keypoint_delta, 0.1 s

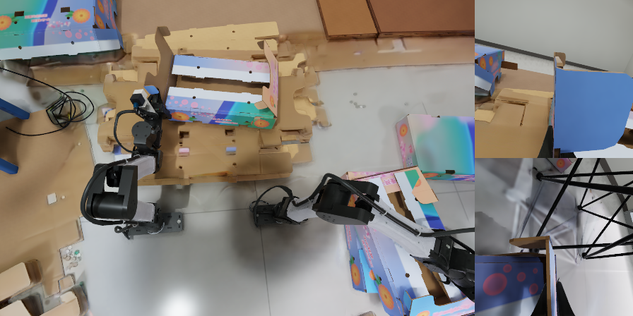R 665 770 -68, 77 52 -38, 11 -69 -72, 6. L -253 772 537, 3 -15 99, 97 -25 -6, 3. Camera 1017, 3 93 36, 100 -3 0

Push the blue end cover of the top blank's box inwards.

R501499500498499497498506503 L500500500496501500504499500
